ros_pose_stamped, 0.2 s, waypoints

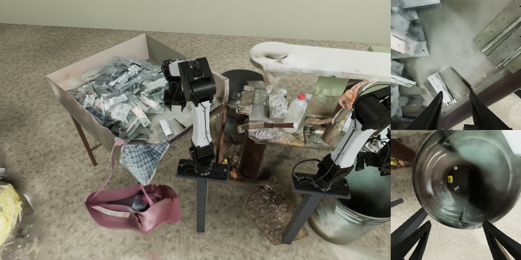R 106 -448 -3, 14 -1 -99, -11 -99 -1, 94. L 277 392 77, 11 4 -99, 9 -100 -3, 49. Camera -635 168 909, 68 10 -72, 15 -99 0
right_pose: {position: {x: 0.1059, y: -0.4475, z: -0.0026}, orientation: {x: 0.996, y: -0.053, z: 0.071, w: 0.000}}
right_gripper: {position: 0.0941}
left_pose: {position: {x: 0.2765, y: 0.3924, z: 0.0774}, orientation: {x: -0.997, y: -0.046, z: -0.057, w: 0.016}}
left_gripper: {position: 0.0490}

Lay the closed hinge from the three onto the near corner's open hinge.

right_pose: {position: {x: 0.1059, y: -0.4475, z: -0.0026}, orientation: {x: 0.996, y: -0.053, z: 0.070, w: 0.000}}
right_gripper: {position: 0.0944}
left_pose: {position: {x: 0.3070, y: 0.3648, z: 0.0797}, orientation: {x: -0.995, y: 0.082, z: -0.062, w: -0.013}}
left_gripper: {position: 0.0489}
